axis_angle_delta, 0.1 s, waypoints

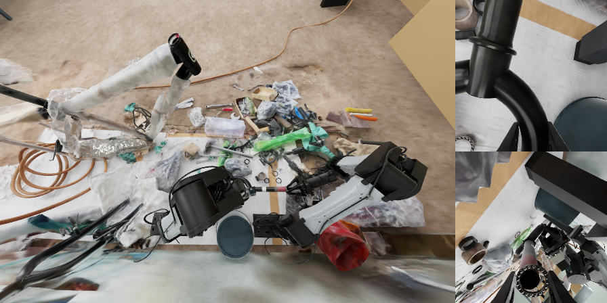R 146 -296 139, -30 82 -48, -61 23 76, 35. L 99 -67 78, -6 -53 -85, -95 -23 21, 31. Camera 94 1 799, 36 1 -93, 2 -100 -1

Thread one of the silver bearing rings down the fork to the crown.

right position: 0.2 -0.2 -0.4; rotation: 0.36 -0.78 0.52 0.1; gripper: 3.0
left position: 0.0 0.0 0.0; rotation: 0.54 -0.48 -0.69 0.7; gripper: 0.0
